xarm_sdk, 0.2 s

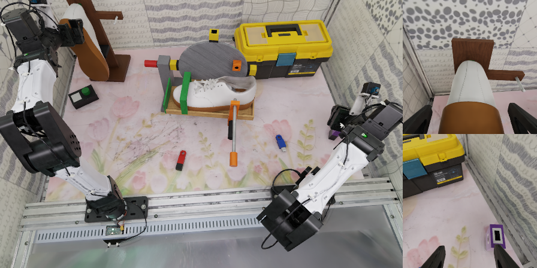R 197 -427 196, 80 -26 -54, -35 -94 -7, 58. L 506 411 333, 97 -9 -24, -9 -100 2, 90. Camera -192 26 833, 48 -2 -88, -7 -100 -2
right.set_servo_cartesian([196.7, -427.2, 196.3, -172.8, -56.8, -26.3])
right.set_gripper_position(543)
left.set_servo_cartesian([506.0, 411.2, 333.1, 174.2, -75.9, 0.7])
left.set_gripper_position(842)

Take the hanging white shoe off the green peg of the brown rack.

right.set_servo_cartesian([208.8, -406.9, 220.4, -165.7, -52.6, -32.7])
right.set_gripper_position(545)
left.set_gripper_position(849)
